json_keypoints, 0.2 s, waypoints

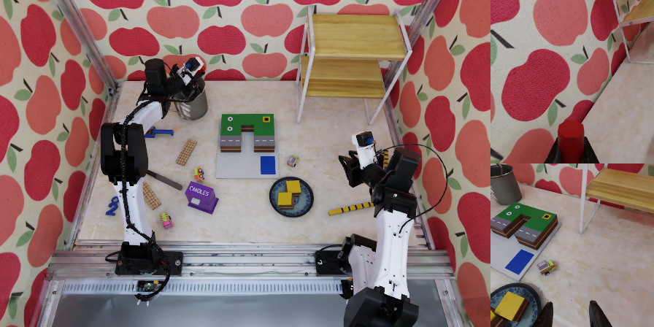R 260 -287 215, 80 37 -47, 42 -91 0, 32. L 606 166 216, 73 -65 -21, -66 -59 -45, 18. Camera -177 -2 968, 48 1 -87, 0 -100 -1
{"right": {"points": [164.1, -331.4, 271.3, 249.6, -263.6, 215.0, 271.3, -311.1, 215.0]}, "left": {"points": [519.0, 244.3, 240.4, 593.7, 154.6, 207.0, 618.7, 177.0, 224.2]}}

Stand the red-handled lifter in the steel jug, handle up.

{"right": {"points": [164.2, -331.5, 271.3, 249.5, -263.4, 214.8, 271.5, -311.5, 214.8]}, "left": {"points": [523.1, 250.2, 210.2, 601.8, 164.8, 178.2, 615.5, 176.6, 186.7]}}
